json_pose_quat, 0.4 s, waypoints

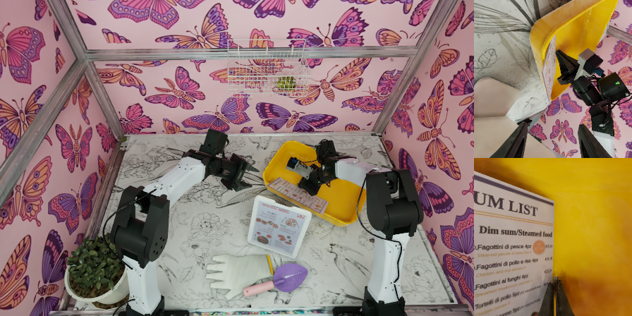R 455 -185 18, 28 36 -89, 84 -53 5, 0. L 391 11 169, 12 -80 -59, 60 -42 68, 51. Camera -113 71 911, 62 -1 -79, -2 -100 0
{"right": {"position": [0.455, -0.185, 0.018], "rotation": [0.091, -0.848, -0.475, -0.216], "gripper": 0.000}, "left": {"position": [0.391, 0.011, 0.169], "rotation": [0.442, 0.838, 0.307, -0.091], "gripper": 0.051}}

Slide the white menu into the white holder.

{"right": {"position": [0.433, -0.185, 0.015], "rotation": [0.085, -0.859, -0.464, -0.198]}, "left": {"position": [0.393, -0.007, 0.154], "rotation": [0.456, 0.828, 0.311, -0.098], "gripper": 0.050}}
